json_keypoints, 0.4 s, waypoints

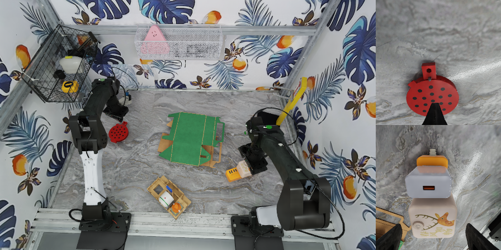R 225 -284 108, -1 -1 -100, -94 -35 1, 78. L 470 331 71, -2 0 -100, -34 -94 0, 0. Camera -116 -43 903, 56 3 -83, 3 -100 -1
{"right": {"points": [226.1, -282.7, 228.4, 271.1, -266.6, 108.0, 179.2, -300.4, 108.9]}, "left": {"points": [472.0, 330.3, 191.4, 466.1, 321.4, 71.5, 473.0, 340.2, 71.4]}}

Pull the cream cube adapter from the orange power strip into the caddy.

{"right": {"points": [227.4, -284.2, 198.6, 272.7, -267.1, 78.1, 179.8, -302.7, 79.2]}, "left": {"points": [472.0, 330.2, 191.3, 466.1, 321.2, 71.3, 473.0, 340.0, 71.3]}}
